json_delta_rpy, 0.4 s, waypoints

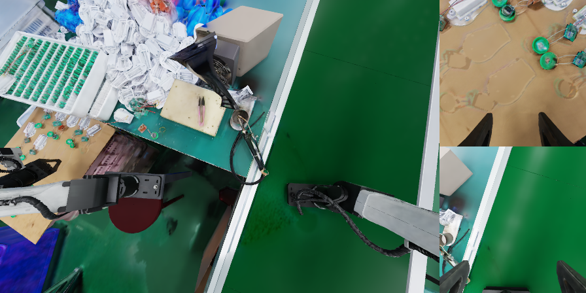R 276 -350 306, 44 3 -90, 0 -100 -3, 94. L 50 742 -76, 46 28 -84, 54 -84 2, 50. Camera 74 4 442, 17 3 -99, 5 -100 -2

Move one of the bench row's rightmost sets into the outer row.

{"right": {"position": {"x": -0.1, "y": 0.1, "z": 0.1}}, "left": {"position": {"x": 62.8, "y": -29.0, "z": 7.8}, "rotation": {"roll": 4.7, "pitch": -7.1, "yaw": -32.3}, "grip": 0.54}}
